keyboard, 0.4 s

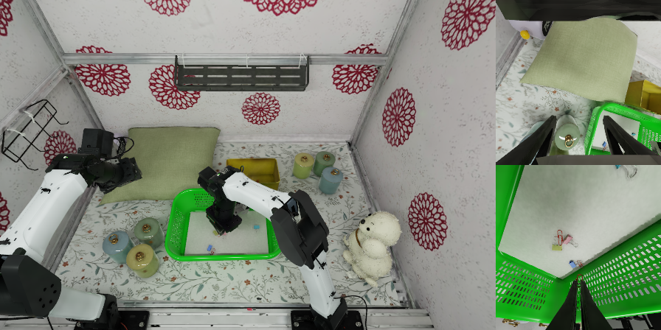R -83 770 394, -16 98 -15, 70 0 -72, 6. L -370 628 505, 2 84 55, 91 -24 33, 70. Camera 861, 0 75 67, 100 -1 0

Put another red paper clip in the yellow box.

R> d1 r5 s1 x6
